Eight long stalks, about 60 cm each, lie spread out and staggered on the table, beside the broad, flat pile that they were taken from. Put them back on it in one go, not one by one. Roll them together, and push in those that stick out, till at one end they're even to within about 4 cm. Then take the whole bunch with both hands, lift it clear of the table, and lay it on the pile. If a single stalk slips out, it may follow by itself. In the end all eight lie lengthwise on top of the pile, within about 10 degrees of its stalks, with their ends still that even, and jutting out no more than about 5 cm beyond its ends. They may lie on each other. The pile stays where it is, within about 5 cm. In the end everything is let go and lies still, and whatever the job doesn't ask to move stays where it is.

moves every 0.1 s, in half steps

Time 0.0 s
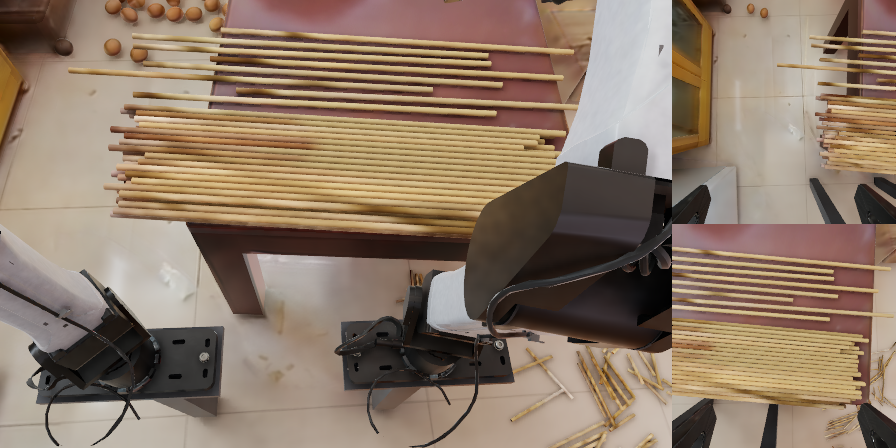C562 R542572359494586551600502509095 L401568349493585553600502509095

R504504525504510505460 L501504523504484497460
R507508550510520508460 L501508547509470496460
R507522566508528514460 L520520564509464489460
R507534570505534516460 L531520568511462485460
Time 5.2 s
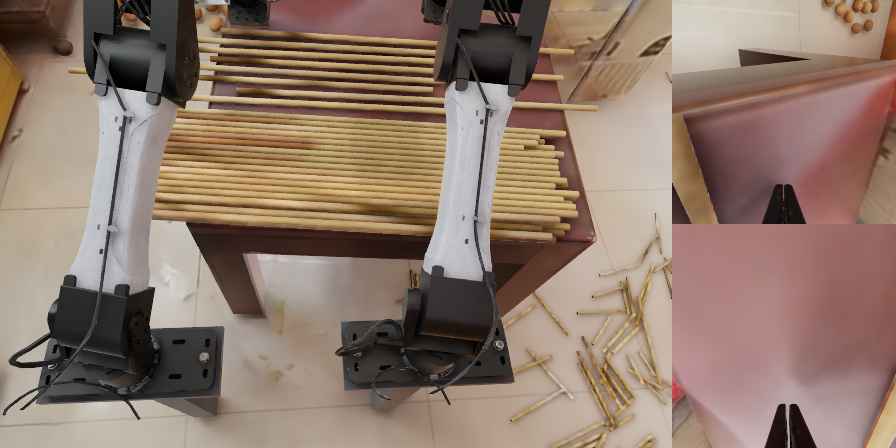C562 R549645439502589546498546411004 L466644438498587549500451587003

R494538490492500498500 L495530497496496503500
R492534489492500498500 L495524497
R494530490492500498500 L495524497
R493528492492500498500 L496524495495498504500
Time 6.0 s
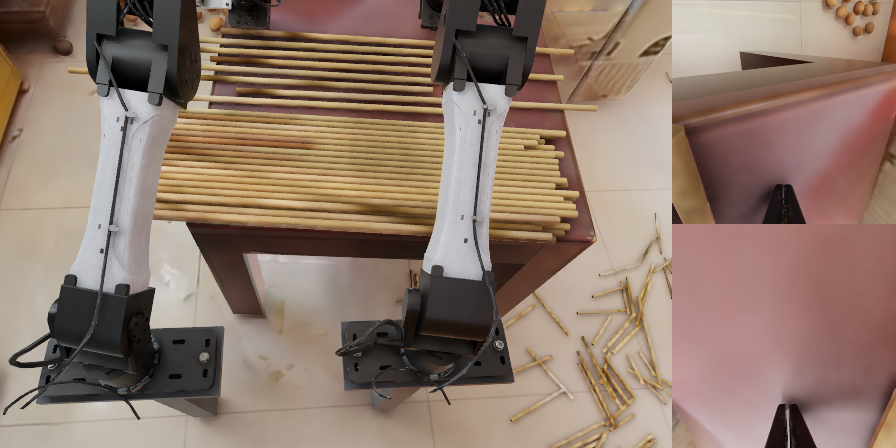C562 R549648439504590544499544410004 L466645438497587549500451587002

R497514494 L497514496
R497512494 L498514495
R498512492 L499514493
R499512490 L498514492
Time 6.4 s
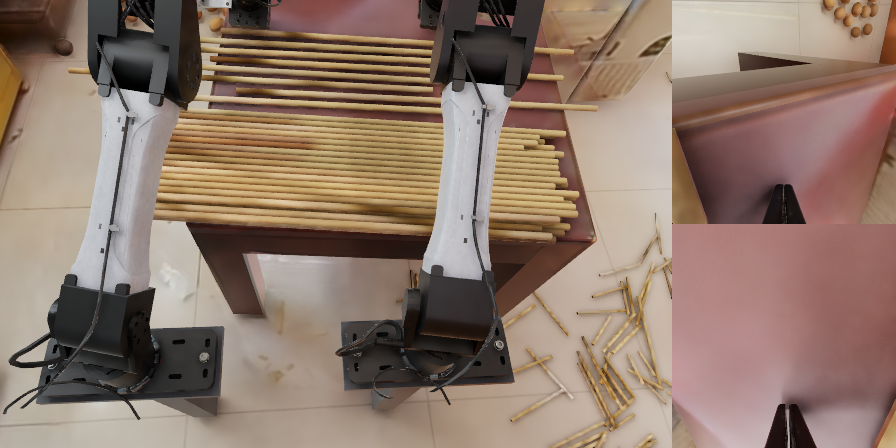C562 R549648439504589544499545410004 L466645439496587549500451587002

R500512491 L498512492
R500512491 L499512490
R499512493 L499512490
R499510486495500502500 L500512484493500501500
R499510477492500502500 L498510478491500500500
R498508462487500502500 L498508462484500500500
R500508447485500503500 L499506449478500499500
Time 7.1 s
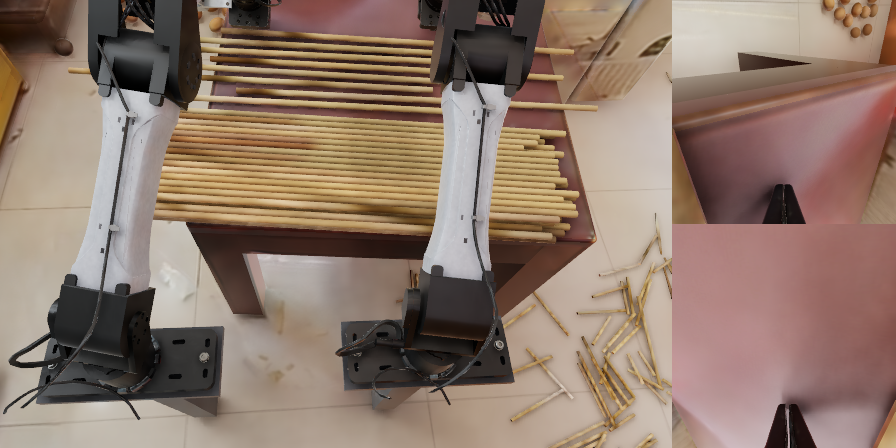C562 R549648439504589545499545411004 L466645439496587549499451587002

R499508433478500502500 L499506433472500501500
R499506419474500502500 L498504417466500499500
R498506417474500502500 L499504408463502500500
R500506410471500502500 L501504404462502499500
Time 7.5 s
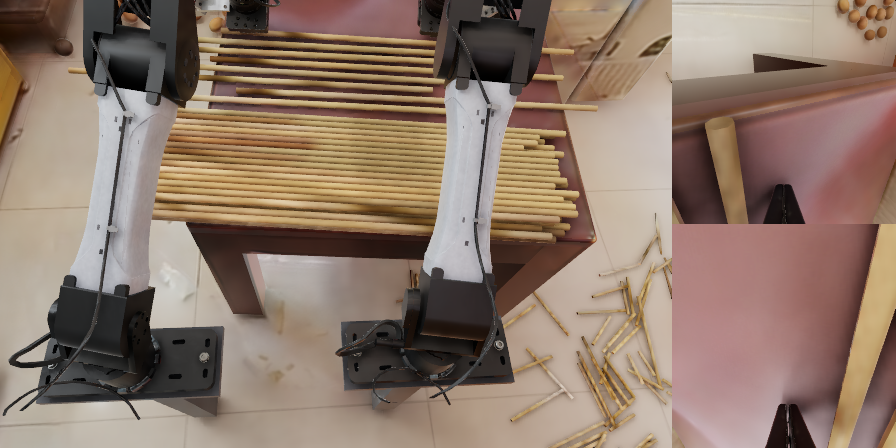C562 R548648433504591540499540409004 L465645433495590543499457590002

R500504409471500502500 L501504407462502499500
R502504410471500502500 L502502405462502499500
R502504410470500500500 L502502405462504499500
R504504411470500500500 L503502403463504497505
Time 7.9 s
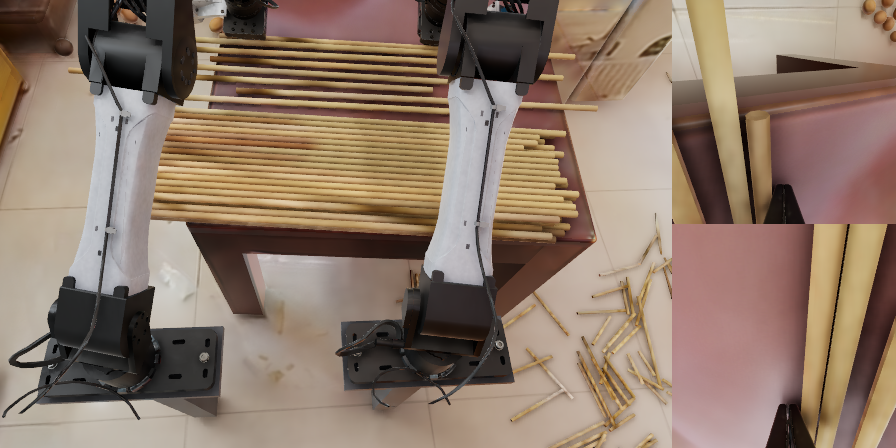C562 R548648425503594534498534406003 L465646426495594533498467594002

R505502413472500501500 L503502408464504498505
R505502413472500501500 L504502411466502499500
R505502418474500502500 L505500418469502499500
R506502423475500500500 L505500421470502497500
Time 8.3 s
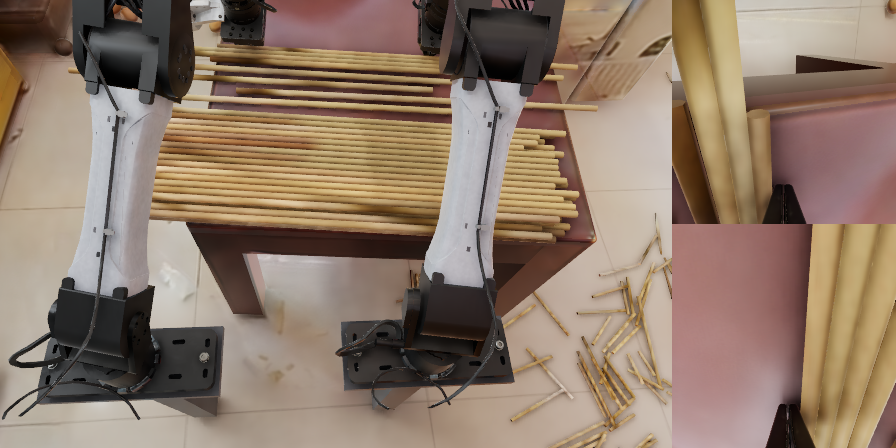C562 R547648419503596528498528404003 L464646420494597524499475597003

R506500435479500500500 L504500431474502497500
R507500438479500500500 L504500436476502498500
R508500440479500500500 L505500438476502498500
R507500442481500501500 L504500440478502499500
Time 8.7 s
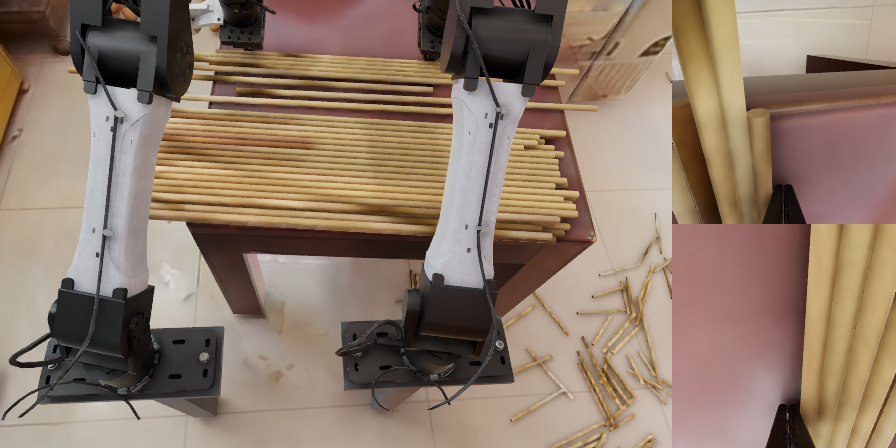C562 R547649416503597525498525403003 L464646417494598520499480598003

R508500440481500501500 L505498438476502498500
R509500439479500500500 L505500438476502498500
R509500443482500499500 L505498441479502497500
R508500445482500499500 L504498443479502497500
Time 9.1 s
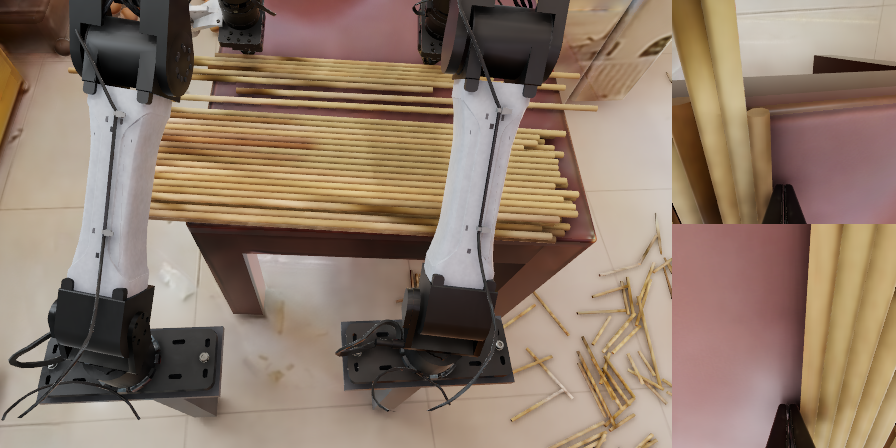C562 R547649413503597523498523403003 L464646415494598517499483599003

R510500446482500499500 L505498446479502497500
R509500450484500500500 L505498450481502496500
R509498455484500500500 L506498453483502497500
R509498455486500501500 L504498456483502497500
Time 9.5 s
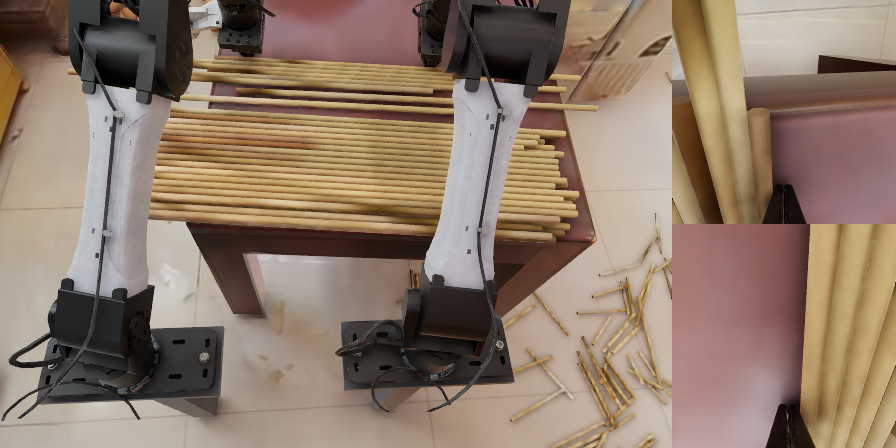C562 R547649412503598522498522402003 L464646414494599515499485599003

R508498456486500501500 L505498457485502498500
R509498459487500499500 L505498457485502498500
R506498464488498500500 L505498457485502498500
R507498472491498500500 L505498457485502498500
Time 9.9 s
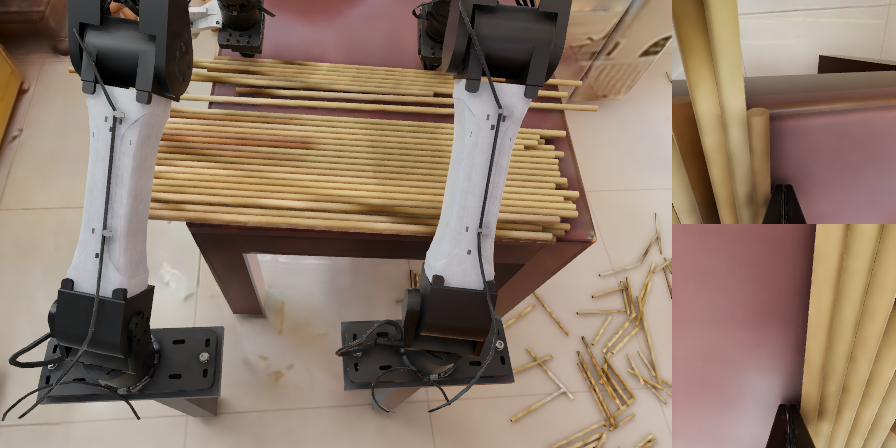C562 R547649410503598519498519402003 L464646414494599515499485599003

R506498473491500500500 L505498457485502498500
R506498473491500500500 L505498457485502498500
R506498473491500500500 L505498457485502498500
R506498473491500500500 L505496457485502498500
R507496474491500500500 L505496459485502498500
R507494474491500500500 L505492459485502498500
R507492474491500500500 L505490459486502497500
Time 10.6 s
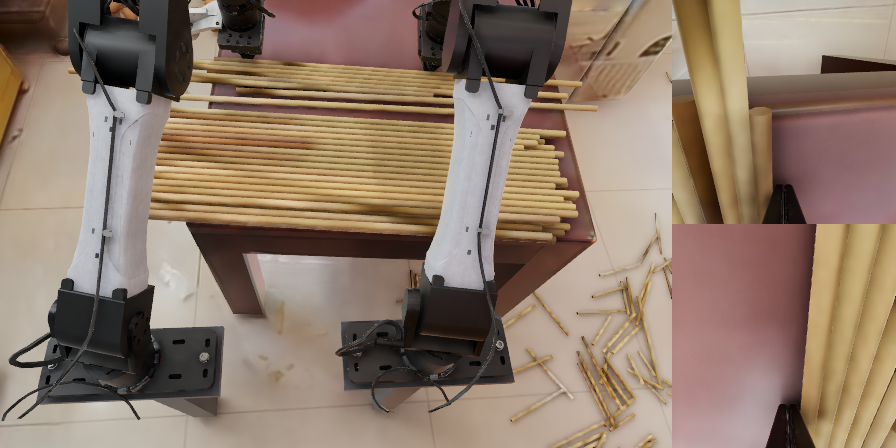C562 R547649409503598518498519402003 L464646412494599513499487599003

R506490476493500501500 L505488466488502498500
R507488479494500499500 L504484472490502497500
R506488481 L503484479492502498500
R507486483 L505482482495502497500
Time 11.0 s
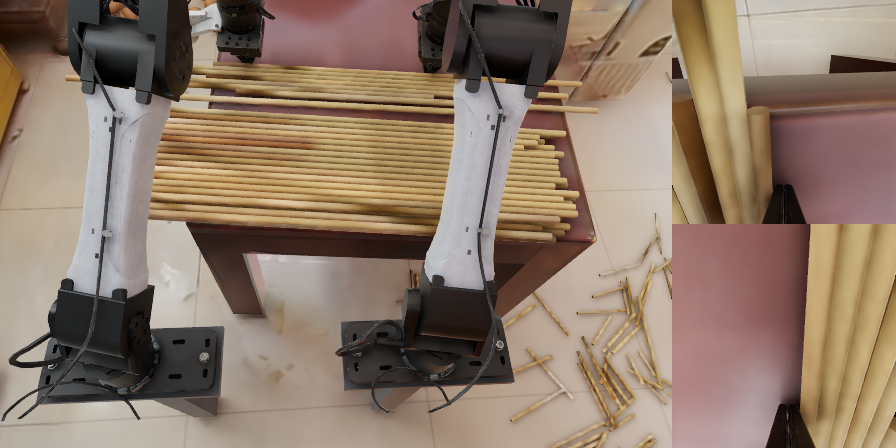C562 R547649408503599517498517401003 L464646410494599509499490600003

R508486486 L505482487
R508486486 L505482491
R509486489 L504482493
R508486490 L505482496
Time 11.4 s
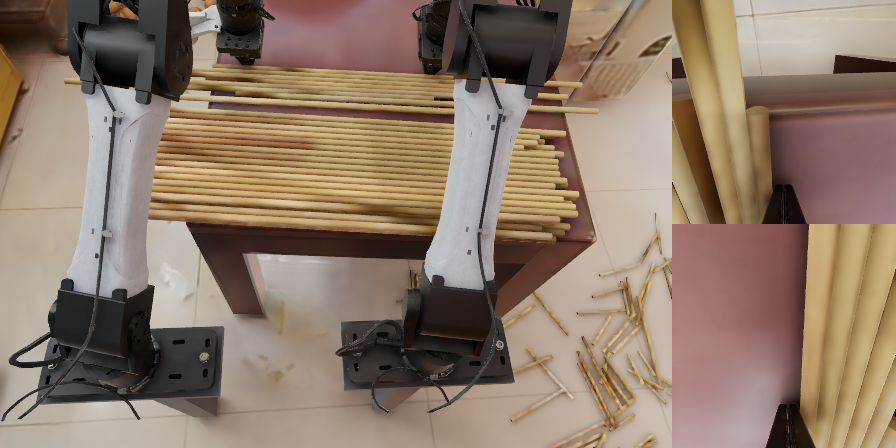C562 R547649407503599515498515401003 L464646409494600508499492600003

R507486492 L505482496
R506486497 L505482498
R506486501 L504482500
R505488507 L503482502
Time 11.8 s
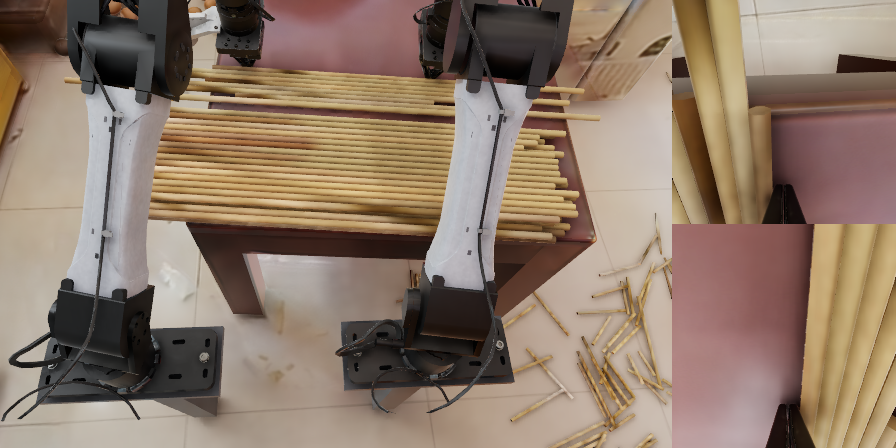C562 R547649405503599512498512401003 L464646408495600506499493600003

R503488511506500501500 L503482504
R502488513507500499500 L504482505
R501488514507500499500 L503482506
R499488513507500499500 L502484508
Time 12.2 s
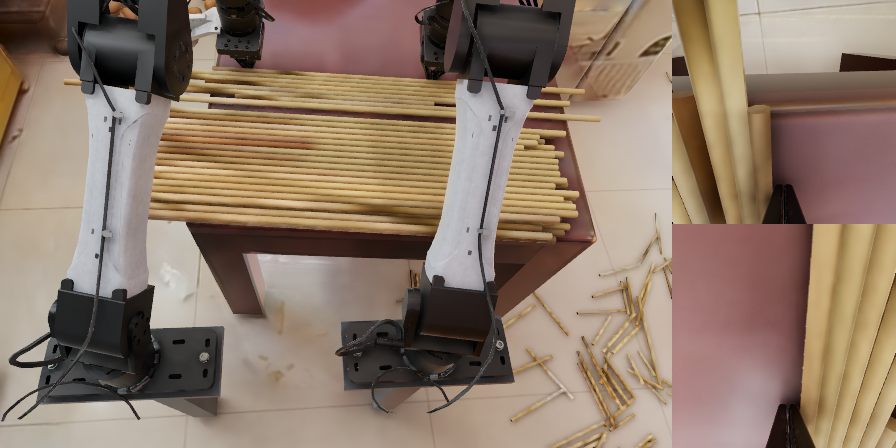C562 R548649405503599512498512401003 L465646407495600505499495600003

R499488513507500499500 L501484510507500499500
R499488513507500499500 L501484510507500499500
R499490513506500501500 L500484512507500499500
R499494511 L501484514507500499500
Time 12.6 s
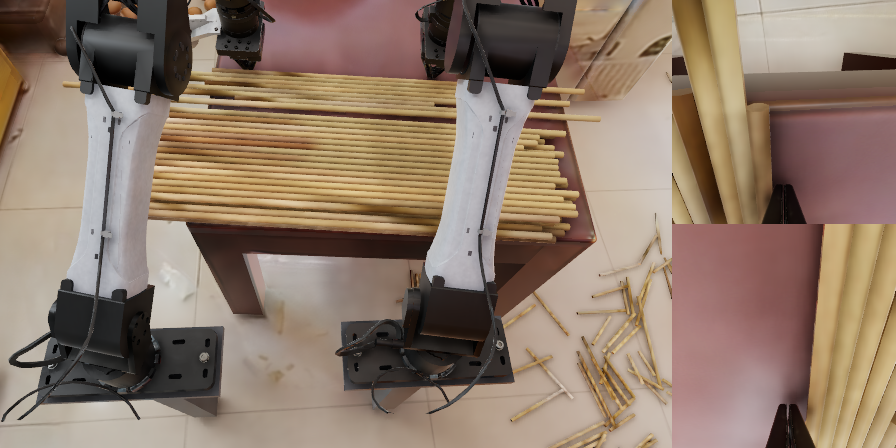C562 R548648405503599514498514401003 L465646406495600505499495600003

R499496506 L500486516507500499500
R499498506 L501488514507500499500
R500498504 L501488514507500499500
R500498504 L499488513507500499500
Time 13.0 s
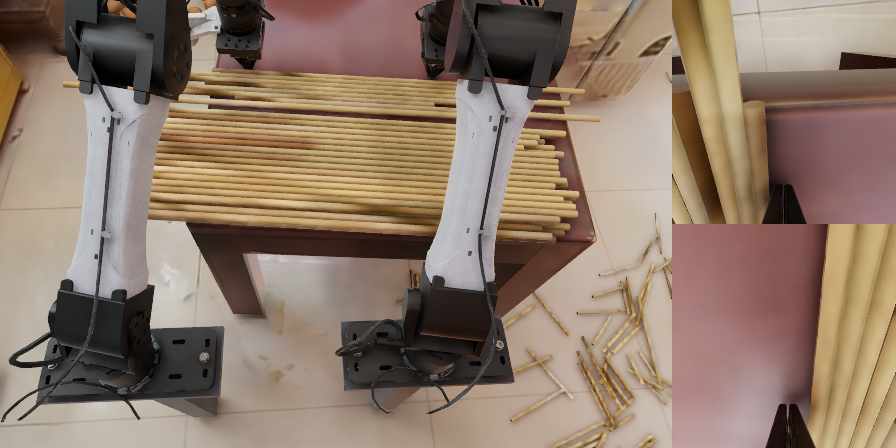C562 R548648406503599514498514401003 L465645407496600506499494600003

R498498503 L499492511
R498498503 L499496506
L498500503
hold
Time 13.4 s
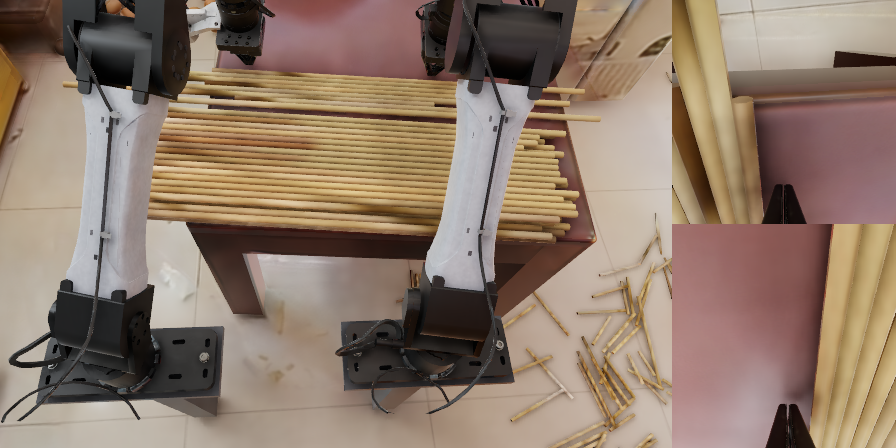C562 R548647406503599515498515401003 L465644408496600508500492600003

hold
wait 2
R503492490494498499500 L497490494495502502500
R506480481488496498500 L493480487490504501500
R535462487491496488500 L477460508501508498500
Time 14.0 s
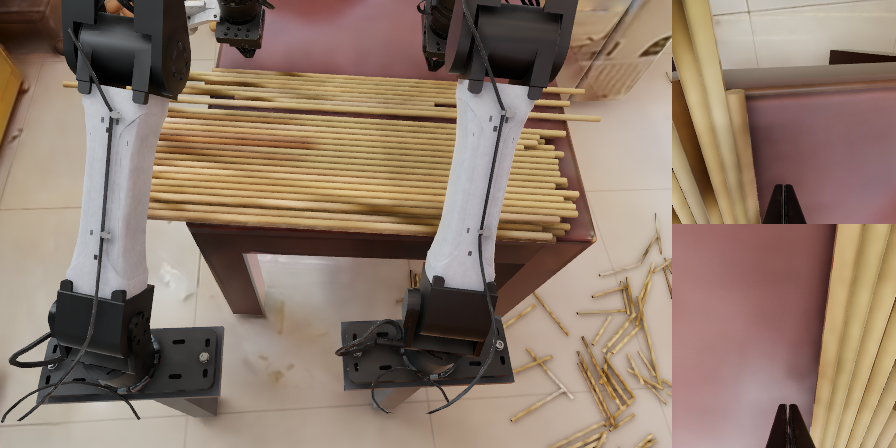C562 R548644407503599515499515401003 L466640410496599511501489599003

R558452494492496477500 L463454521510510494500
R580464487492496468500 L437470506508508493500
R589476483492496466500 L416474494508506493500
R585492474489496466500 L414480486507506492500
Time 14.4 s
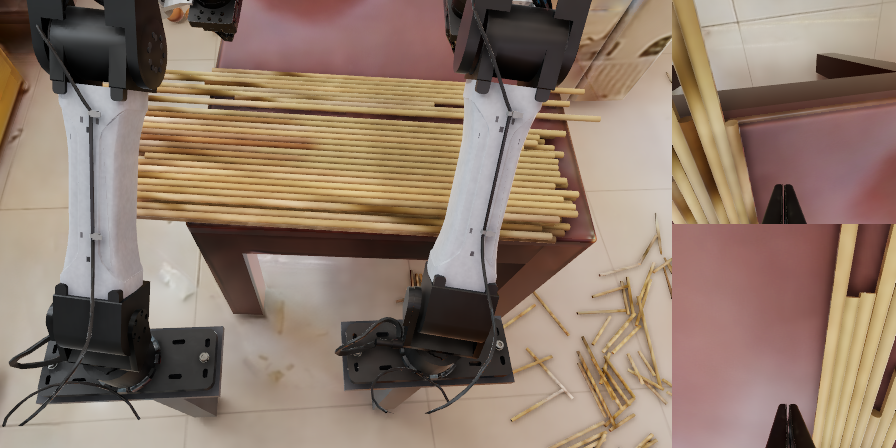C562 R558637408514598516502516401003 L455634411499599515503485599003

R587492475489498466540 L418490482507508492500
R588488478492498466540 L423502482508508490500
R587486480493496467531 L425510479505508491500
R590486482494496465510 L424510480506508490500
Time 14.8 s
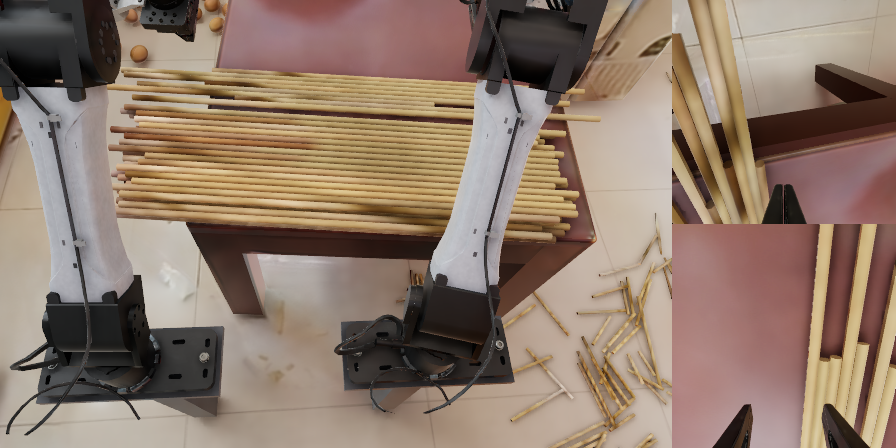C562 R571636405526596513505512401050 L441632407502598518504482598003

R592486483495496463505 L422506484508508490500
R590486482495498463500 L426506481508508490500
R589490481495498463500 L426508481508508490500
R590490482495498463500 L424508480509508489500
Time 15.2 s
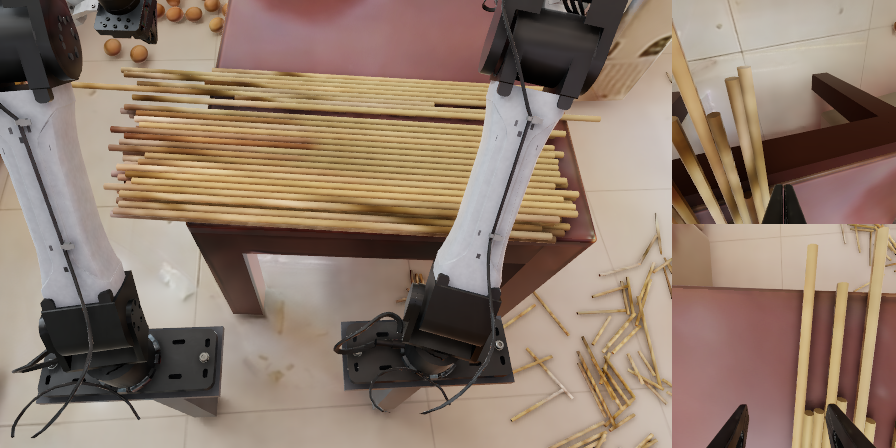C562 R584634403539591512507510401052 L427632404505598521504478598003

R589490483497498464500 L427510480509508489500
R591490484497498464500 L425512479509508489500
R593490485498498462500 L427512480509508489500
R590490486498498462500 L431512480509510489500
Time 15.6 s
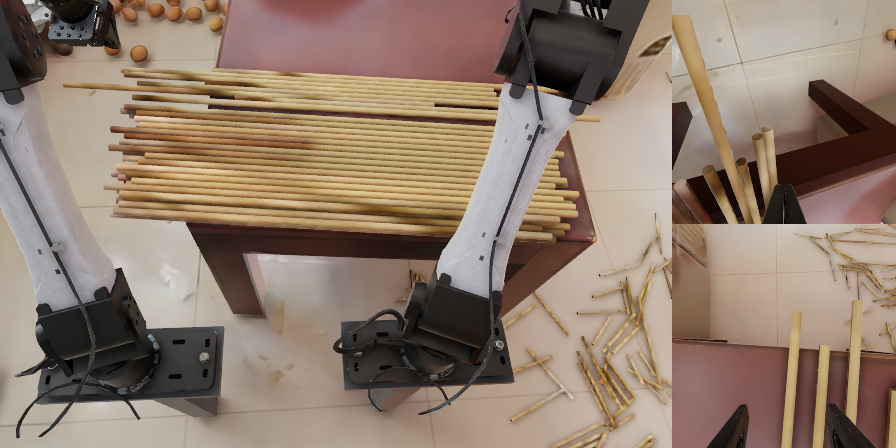C562 R595634401550586511509508401052 L414632401509596525503475597003

R589492488498498462500 L431518480509508489500
R589492488498500462500 L429522479507508488500
R586492489500500463500 L430526482507508488500
R578502486499500470500 L431534484504506489500
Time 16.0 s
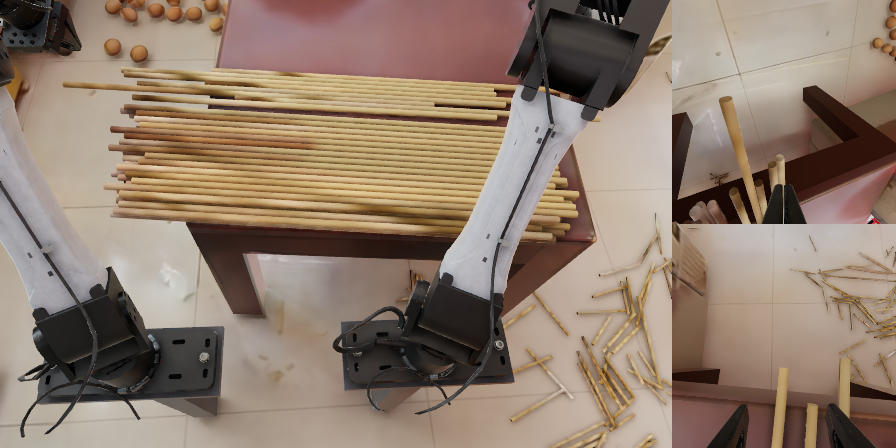C562 R608635399561578511511505401052 L401630398512595530503469595003

R564512483498500476500 L438544488500504491500
R553516484498502483500 L452556487495504488500
R542518487497502485500 L465560485493504487500
R534518489498502487500 L475554488493504487500
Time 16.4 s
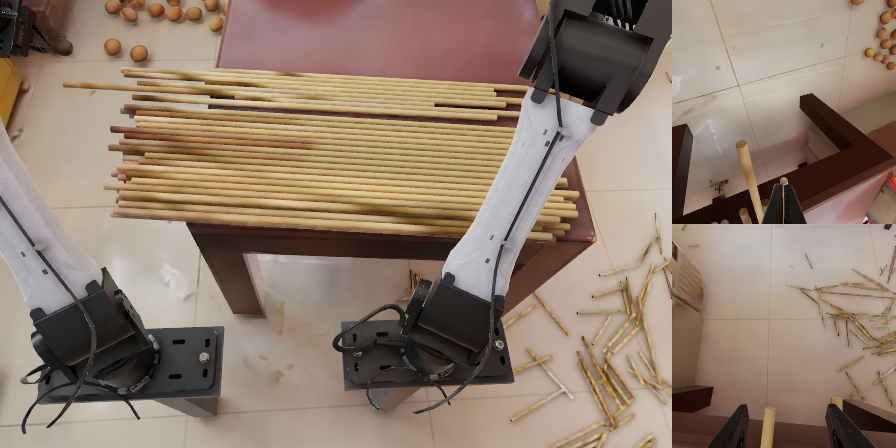C562 R617636396567573511511505401052 L389632396513593533503466594003

R523524488496502491500 L478550490494502490500
R516530484494502494500 L483546493494500490500
R512532482493504496500 L487546495494500490500
R512536482493504496500 L489548496494498490500
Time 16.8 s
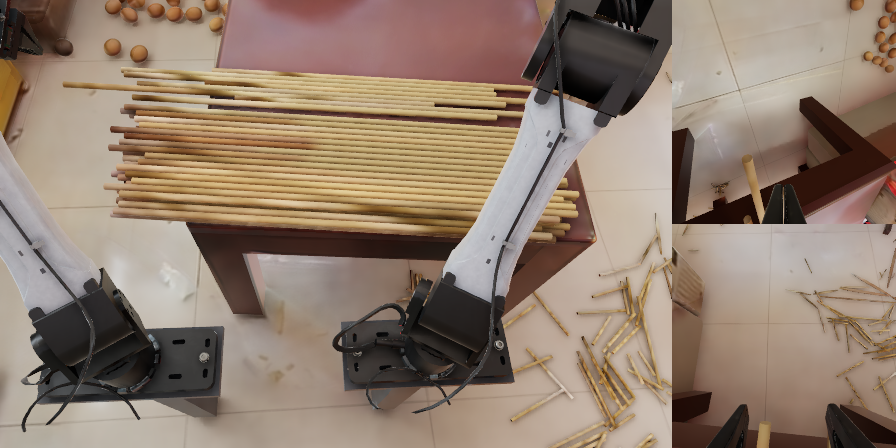C562 R619637395568573511511505401052 L385632396512593534503465594003

R510538483493504496500 L489550496494498490500
R509540480490504497500 L490550494492498489500
R508542482490504497500 L489550496494498490500
R507538483490504497500 L494546494494498490500
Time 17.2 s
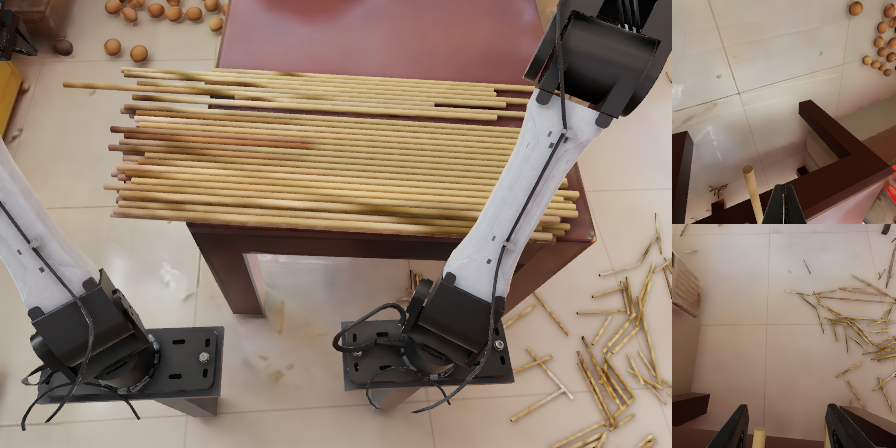C562 R620637395568572511511504401052 L383633397512593534502465594003

R506538485490504497500 L499546493494500490500
R504538484490504497500 L503544495494500490500
R503540486490504497500 L505544496494500490500
R503540486492504498500 L505544496494500490500
R503540486492504498500 L505544496494500490500
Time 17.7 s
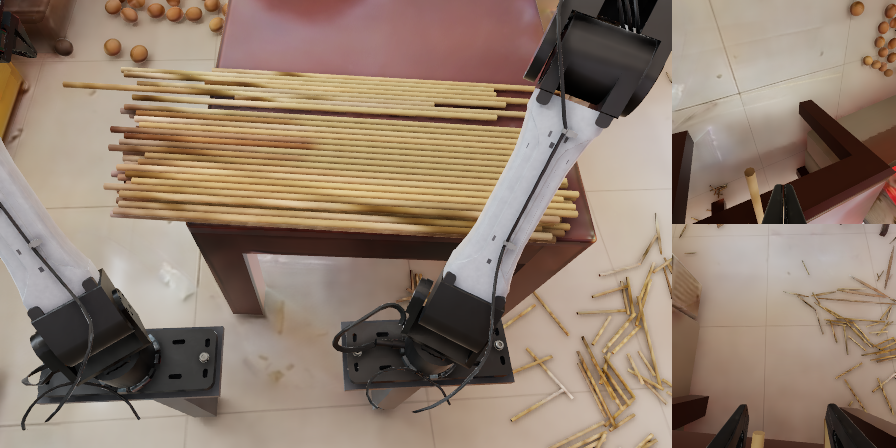C562 R620638394569572510510504401052 L383635396513593534501466594003

R501536487491502500500 L503540495493500492500
R501524489494502499500 L502526497497500494500
R502508497 L501506498
R503496499 L500494500
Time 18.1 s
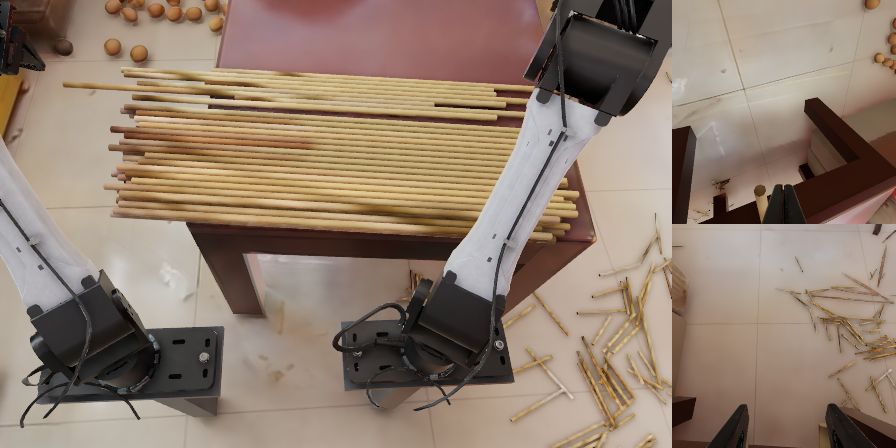C562 R620643392569572506509500400052 L383640395516594531500468595003

R502496501 L500492500
L500492500
L500492500
L500494500
L499494502
L499494502
L500494500
L499494502
L500494500
L500494500
L499494502
L500494500
L500494500
L499494502
L500494500
R495510504499488513500 L495516504503500504500
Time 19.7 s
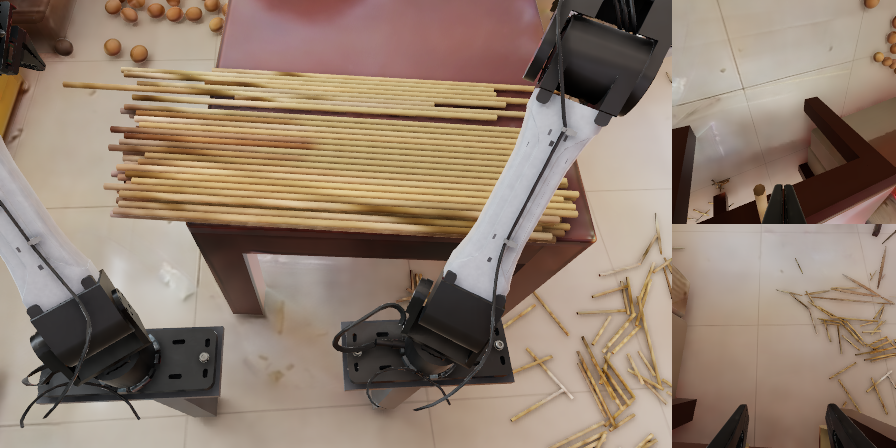C562 R620643393569572507509500400052 L383640396517593532500468595003

R489520508498478524500 L491536509504500505500
R492522502498478524500 L493552505
R495518497497484521500 L496562500
R488512498499492513500 L500562496498500499500
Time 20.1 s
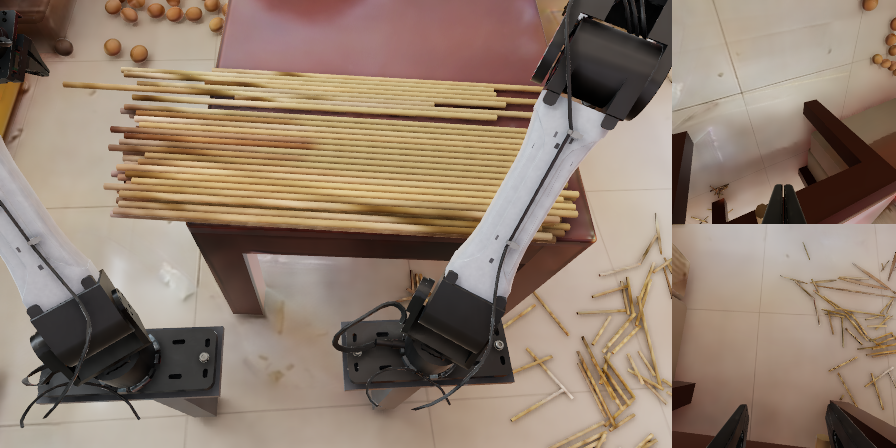C562 R621646392562578509515500401052 L383644396515593533500466594003

R480504503500500509500 L503562495495500497500
R472502505502506505500 L511556492494500494500
R469498503501510503500 L521558487489500491500
R460496505503512499500 L534560484486502488500
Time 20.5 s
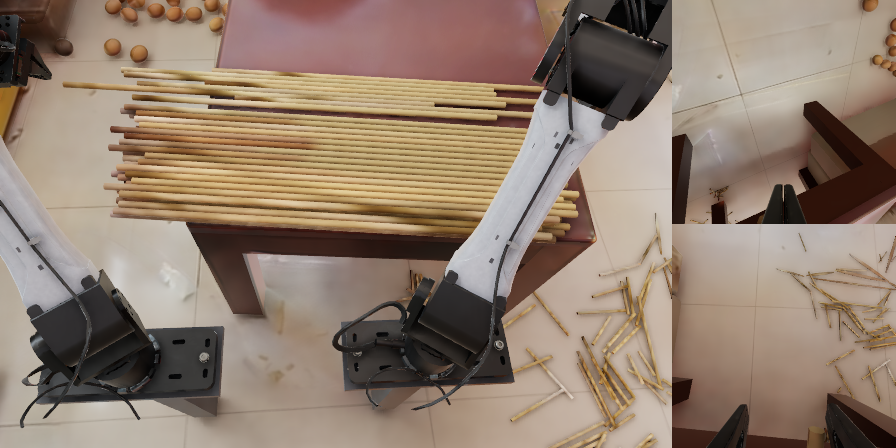C562 R619647390560580507513499401052 L383646396515593534501466594003

R455494507504514497500 L543556485484502487500
R450494504502518497500 L554554482482502483500
R447494500502520497500 L566554480478502481500
R442494497500522496500 L578554479475502479500
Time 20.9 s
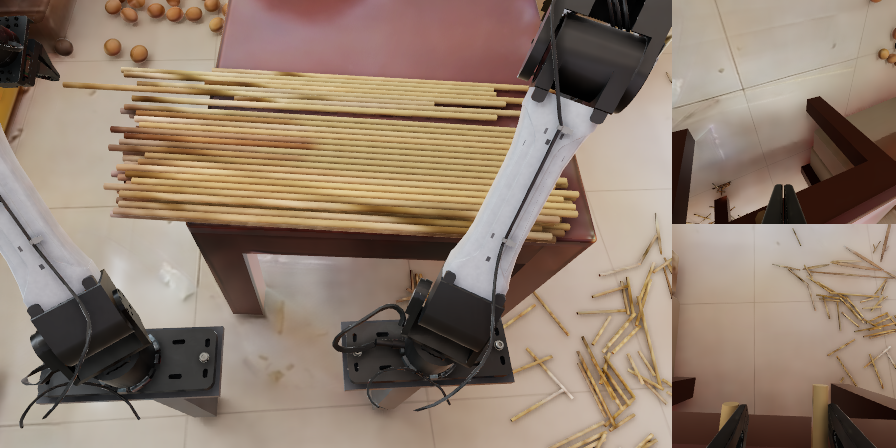C562 R612647391561579504506500400052 L387646396518593531502468595003

R437492497501520494500 L582552477473500478500
R433492497501520494500 L583550475471500477500
R429492497501518494500 L584550473471498477500
R423494494500516496500 L584550473470498479500
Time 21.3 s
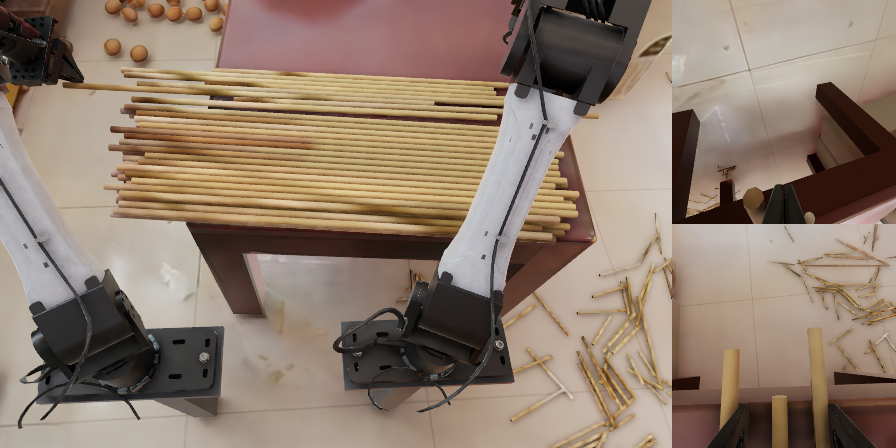C562 R602647392563577500499501400052 L397647396524594524502475597003

R419494494497514496500 L584548473470498481500
R419492494497512496500 L582548472469498482500
R422492493497510496500 L579548473470498483500
R428492494499508497500 L570546473471496486500
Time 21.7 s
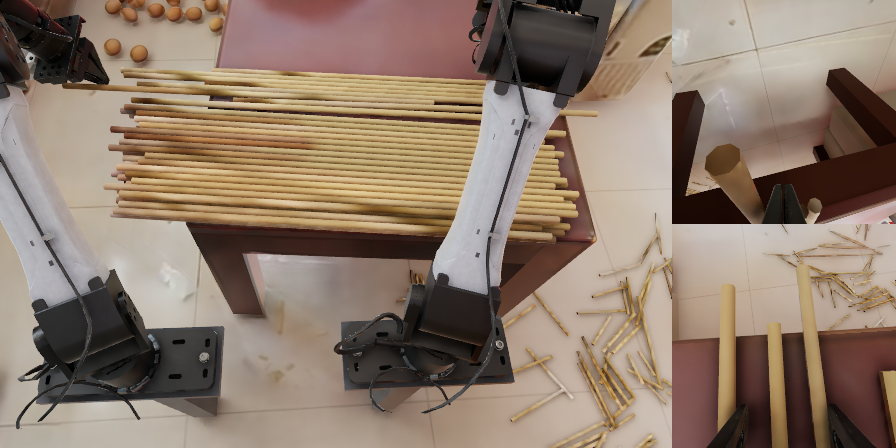C562 R591647393564577498496501400052 L406647396528594518503481598003

R432492494499506497500 L564546472471496486500
R438492495 L554546473475496488500
R444492494 L545546472476498489500
R453492494497500498500 L532546475480498491500
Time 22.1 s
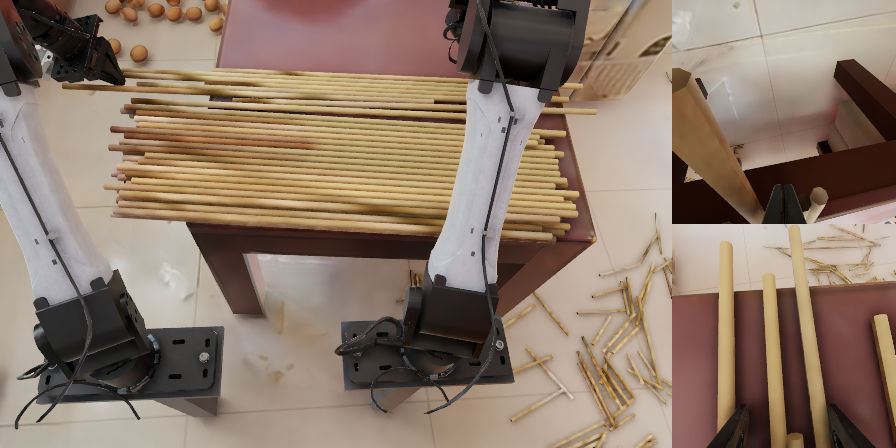C562 R582647393564577498495502400052 L412648396530595513503485599003

R461492496 L524546474482498492500
R476490498497498496500 L514542471482498492500
R488488498 L504538468480498491500
R511480497498500487500 L495524468480498491500
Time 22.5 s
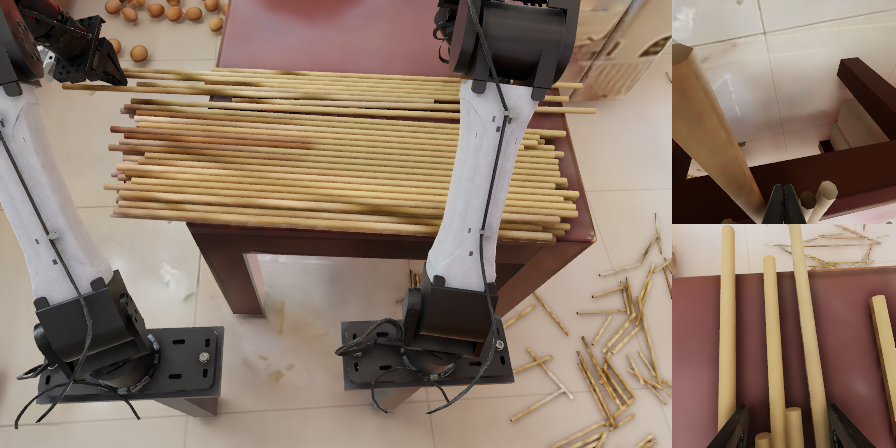C562 R578647393565576498496502400052 L413647395531595511503487599003

R529472498496500479500 L490510474480498491500
R552462501496498470500 L488494477482498492500
R566456505496498466500 L494486478483498493500
R585462508497496473500 L505486478483500493500
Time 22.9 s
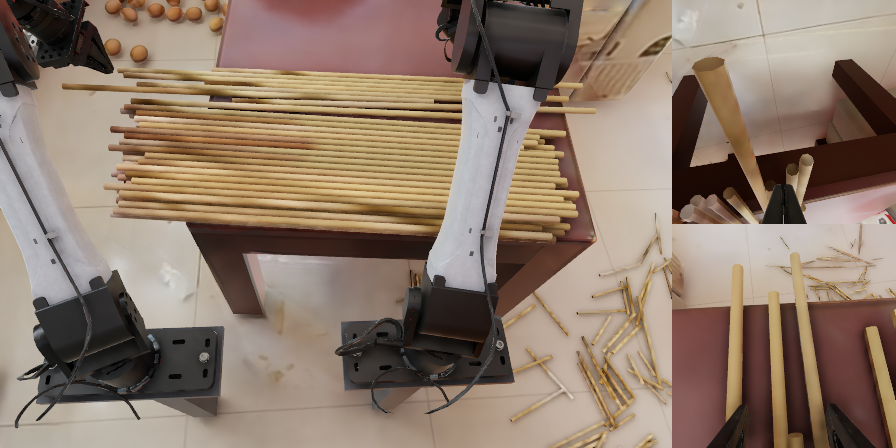C562 R584643394572569498496501400052 L410640396530595512501487599003

R596470508496494482500 L514488483485500494500
R575478510497494489500 L513500484485502494500
R570484509499494493460 L514508483487500495500
R560486511497492496460 L515514481485500494500
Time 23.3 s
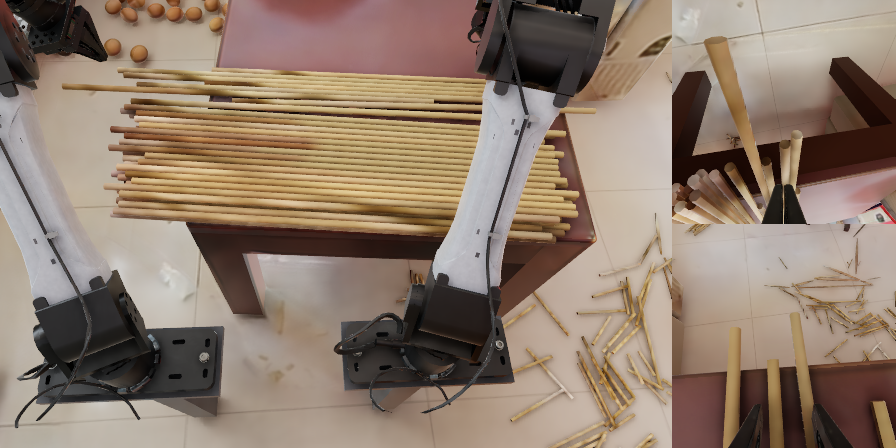C562 R597642393575566497496500400024 L410635397530595512501487599003

R556488511499492497474 L517518482485500494500
R538490510498492499495 L514518483487500495500
R535494508501494503500 L511520488489500496500
R525498509500492504500 L510522487489500496500
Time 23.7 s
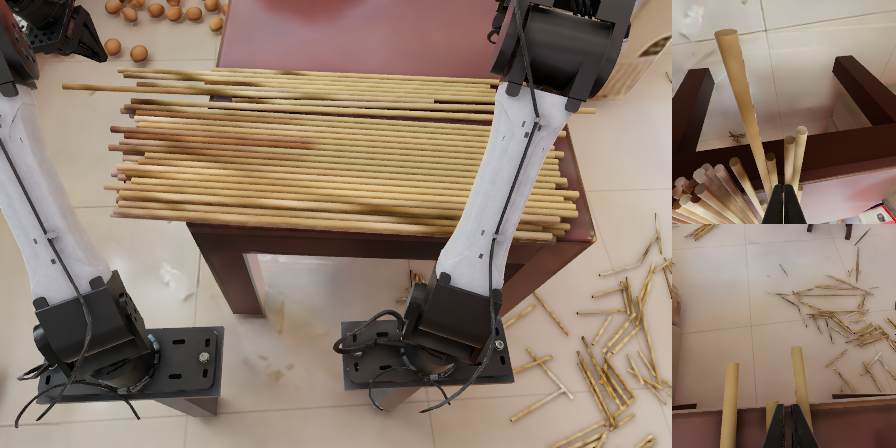C562 R605641392576565497497499400006 L410634396531594510501489599003

R525500509501492507500 L510522487489500496500
R520500509501494507500 L509522489489500496500
R519500506502494505500 L509524489490500497500
R517500507503494506500 L508524490490500497500
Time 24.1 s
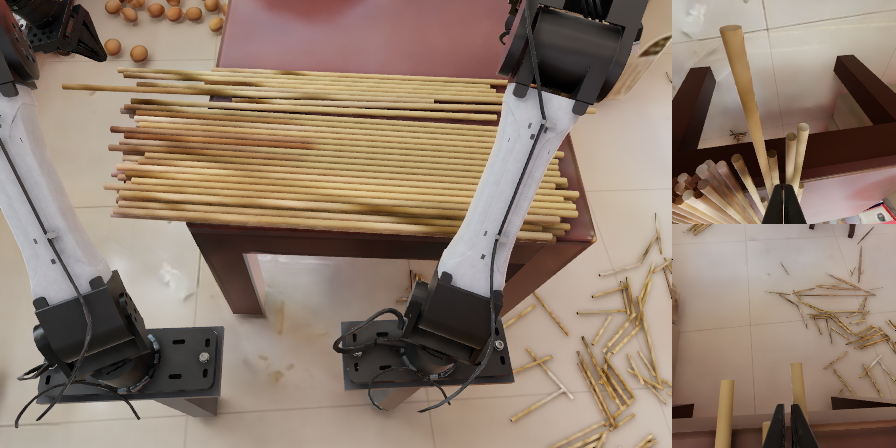C562 R609642392574567498499499400006 L410634395531594509501490599003

R513500510503494506500 L507526492490500497500
R511502504502496508500 L507524492492500498500
R510502503502496508500 L505516496
R504500505502496505500
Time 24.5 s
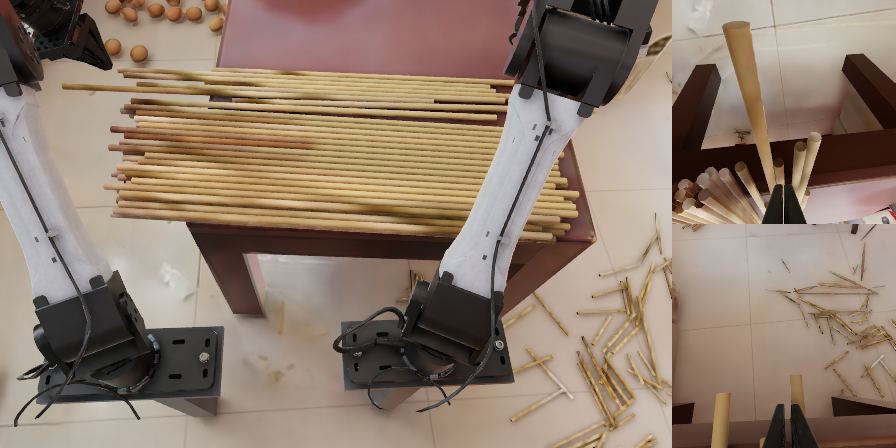C562 R611642391573569499499499400006 L412637394533594506502493600003

R500498509
R497496510
R494496510
R494496510
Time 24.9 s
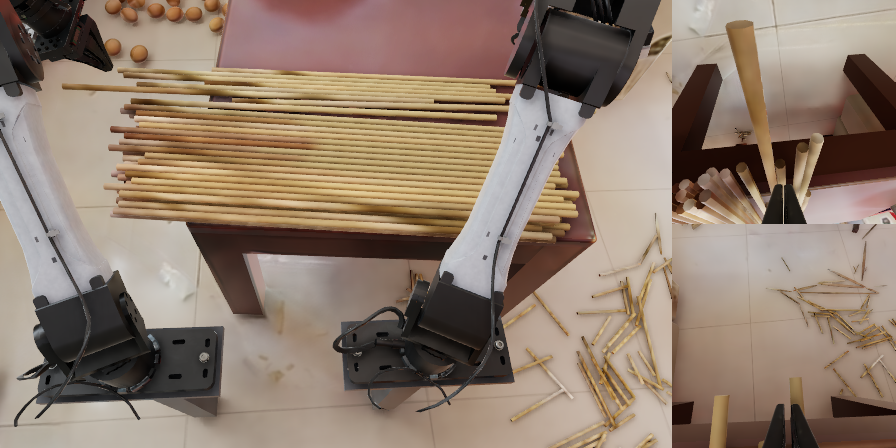C562 R611643391572569499500499400006 L412638394533594505502494600003

R497496510
R498494508 L498496503
R501494507 L498494503
R502494505 L498494503
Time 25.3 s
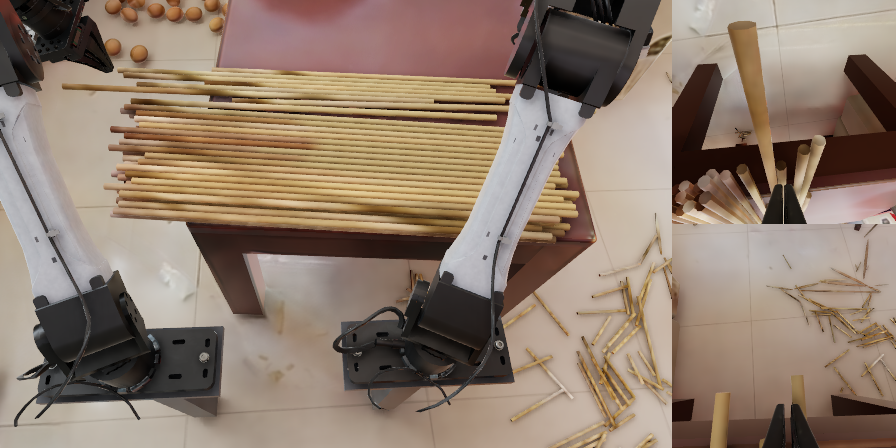C562 R611643392571570500501499400006 L412638394533594505501494600003

R503494504 L498494503
R503494504 L499494502
R501496503 L499494502
R501496503 L499494502
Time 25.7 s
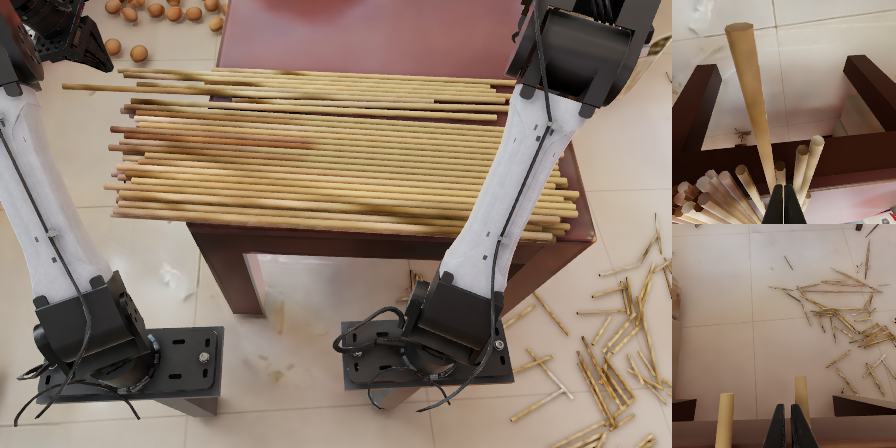C562 R611642392571570500501500400006 L412638394533594505501494600003

L499494502
L500494500
L500494500
L500494500
L500494500
L500494500
L500494500
L500496500
hold
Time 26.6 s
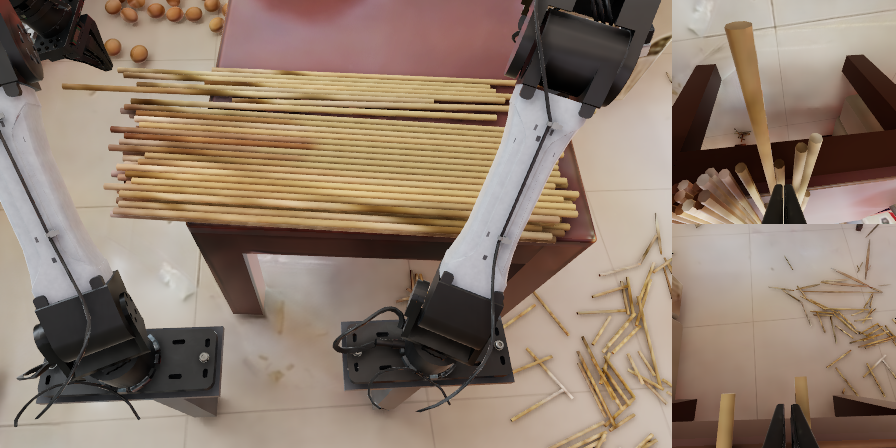C562 R611642392571570500501500400006 L412637394532594506501493600003

hold
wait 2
R509490505499502493500 L476500507507502504505
R516480511500502484500 L452500512516504509505
R529482514499500486540 L426498514520504513500
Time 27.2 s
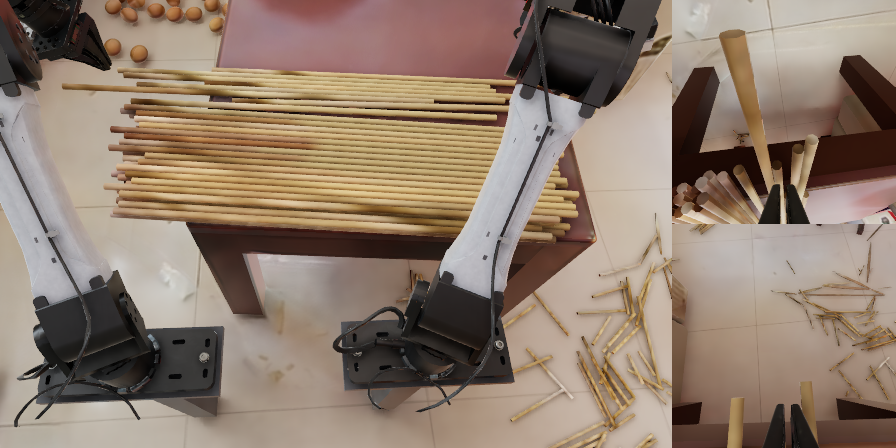C562 R612640394573568502500502400015 L410637395531595508502491600006

R539494512496496491540 L404496513525502516500
R538508510494492494530 L404494508523500515500
R543520505493490501509 L404494513525500516500
R545532502491488504505 L408494517526502519500
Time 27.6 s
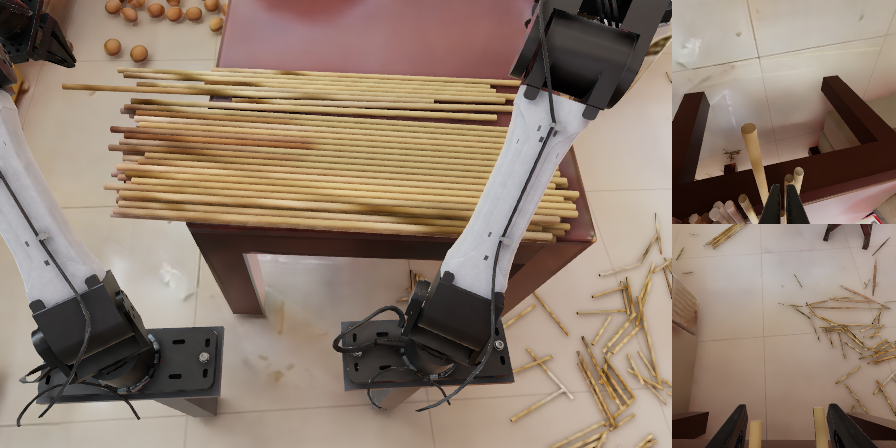C562 R618636396576565505504503400054 L395637395525595519500481598006

R543536505492486507500 L413496520528504520500
R531544510494480515500 L410512521528502520500
R518550512495476522500 L409526520530498521500
R508552514494476524500 L419530519526498519500
